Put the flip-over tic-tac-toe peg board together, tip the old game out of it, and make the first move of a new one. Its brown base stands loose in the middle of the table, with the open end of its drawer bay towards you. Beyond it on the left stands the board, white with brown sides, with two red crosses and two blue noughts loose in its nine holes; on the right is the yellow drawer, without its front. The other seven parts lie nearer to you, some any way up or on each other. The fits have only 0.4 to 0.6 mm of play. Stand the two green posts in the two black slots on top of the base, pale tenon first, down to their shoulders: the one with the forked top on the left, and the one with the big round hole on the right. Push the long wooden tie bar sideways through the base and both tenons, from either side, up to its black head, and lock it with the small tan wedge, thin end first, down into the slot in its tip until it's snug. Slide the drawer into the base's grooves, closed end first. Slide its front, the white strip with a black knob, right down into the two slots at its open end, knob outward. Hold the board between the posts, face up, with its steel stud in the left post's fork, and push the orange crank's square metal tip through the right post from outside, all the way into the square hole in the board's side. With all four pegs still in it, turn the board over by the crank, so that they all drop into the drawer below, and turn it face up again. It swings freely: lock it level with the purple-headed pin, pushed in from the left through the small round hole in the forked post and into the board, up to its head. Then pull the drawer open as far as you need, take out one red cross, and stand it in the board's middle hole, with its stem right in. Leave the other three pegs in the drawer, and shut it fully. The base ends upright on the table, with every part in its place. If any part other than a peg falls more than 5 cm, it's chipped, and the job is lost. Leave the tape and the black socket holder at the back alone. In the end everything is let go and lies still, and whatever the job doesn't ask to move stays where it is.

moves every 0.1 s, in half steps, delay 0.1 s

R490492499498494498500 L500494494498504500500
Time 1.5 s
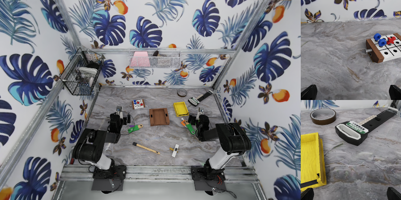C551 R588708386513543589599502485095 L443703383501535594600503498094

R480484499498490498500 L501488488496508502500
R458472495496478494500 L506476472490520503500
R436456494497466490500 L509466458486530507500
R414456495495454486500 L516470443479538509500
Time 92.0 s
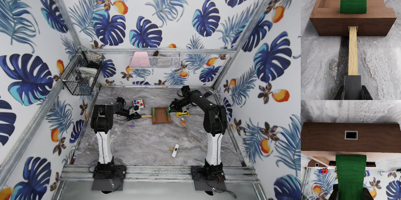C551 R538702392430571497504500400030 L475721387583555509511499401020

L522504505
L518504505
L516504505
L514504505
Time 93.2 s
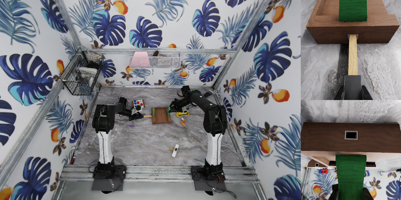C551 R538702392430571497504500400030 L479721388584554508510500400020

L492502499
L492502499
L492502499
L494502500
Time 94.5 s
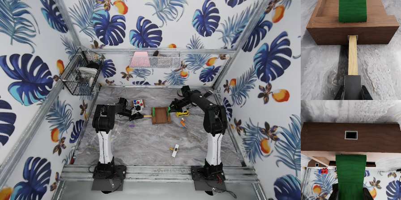C551 R538702392430571497504500400030 L479721388585552509510501400020

L526498506
L526498506500496504490
L526498508500496506490
L520500507500496506490
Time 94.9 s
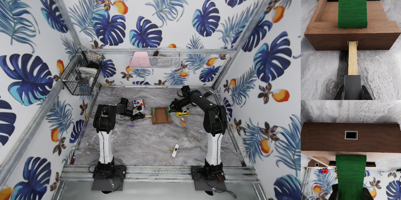C551 R538702392430571497504500400030 L483721388586550509510500400020

L520500507500496506490
L520500507500496506490
L520500507502496506490
L518500507502496506490
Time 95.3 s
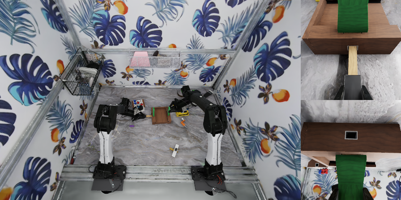C551 R538702392430571497504500400030 L484721388586550508510499401020

L516500507501496508490
L514500507501496508490
L510500507501496508490
L510500507501496508490
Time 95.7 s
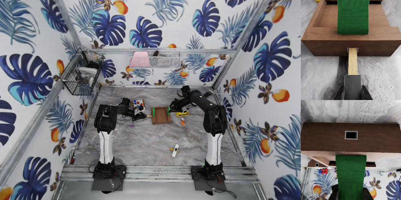C551 R538702392430571497504500400030 L485721388586550509510499401020

L508500506501496508490
L504500506501496508490
L502500506503498508490
L500498506503498508490
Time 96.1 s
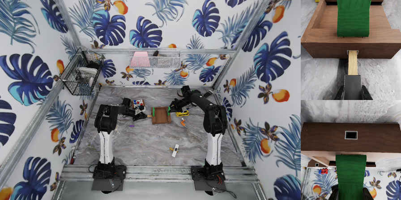C551 R538702392430571497504500400030 L486721388586550509511499401020

L500498506504498506490
L496500506502498506490
L492500505
L490500505
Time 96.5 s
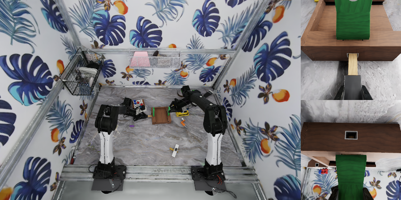C551 R538702392430571497504500400030 L488721388585552509511499401020

L490500505
L492500505
L500500504
L510500503500500500490
L518498503
L526498504
L534498506
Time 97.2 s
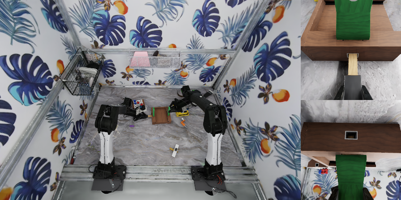C551 R538702392430571497504500400030 L488721388585552509511499401020

L540498507502500500490
L542498507
L546498507
L550496507
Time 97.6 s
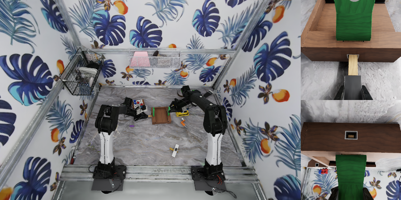C551 R538702392430571497504500400030 L488721388583554509512499401020

L554496507
L554496507
L556496510
L556496510504502496490
